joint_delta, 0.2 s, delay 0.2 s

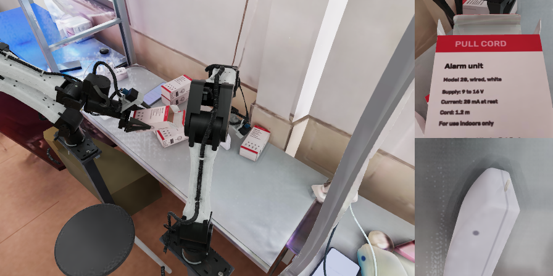R joints 29 121 100 -66 -5 114, 358 -92 73, 0 10 -99, -99 -10 -2, 92. L joints -56 45 16 5 -8 8, 187 77 143, 63 -67 -40, -77 -61 -19, 65. Camera -179 -510 750, 51 45 -73, 66 -75 0

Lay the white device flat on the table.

R494544520513501531501 L500500500500500500497
